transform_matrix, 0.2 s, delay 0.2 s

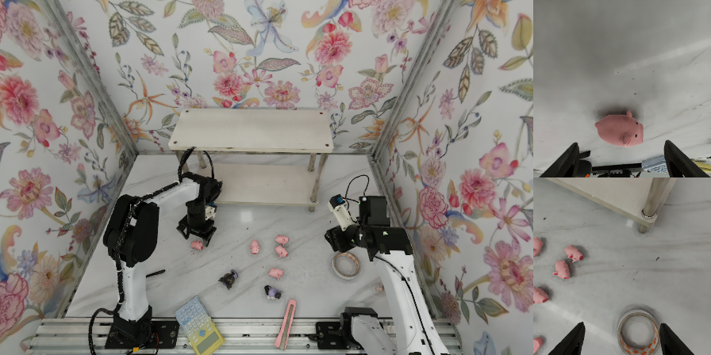R 245 -270 174, 51 24 -83, 42 -91 0, 66. L 283 189 42, -30 12 -95, -36 -93 -1, 76. Camera -125 -57 876, 64 0 -77, 0 -100 0
right matrix: 0.749 0.425 0.508 0.245 0.354 -0.905 0.235 -0.270 0.560 0.004 -0.829 0.174; gripper: 0.066
left matrix: 0.883 -0.361 -0.299 0.283 -0.339 -0.932 0.125 0.189 -0.324 -0.009 -0.946 0.042; gripper: 0.076

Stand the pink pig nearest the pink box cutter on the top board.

right matrix: 0.749 0.425 0.508 0.245 0.354 -0.905 0.235 -0.270 0.560 0.003 -0.829 0.174
left matrix: 0.870 -0.420 -0.259 0.279 -0.396 -0.907 0.140 0.193 -0.294 -0.019 -0.956 0.020
